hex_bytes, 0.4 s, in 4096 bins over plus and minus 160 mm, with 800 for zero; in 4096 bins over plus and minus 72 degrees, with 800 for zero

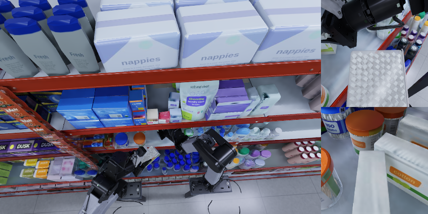R -35 912 420, -59 44 68, 75 0 66, 22. L -86 831 209, 67 53 52, 62 -2 -79, 46. Camera 980, -2 86 51, 100 2 0

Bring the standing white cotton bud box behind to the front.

9C67CB6AB7FA9717FFCF98008008008008008008AB
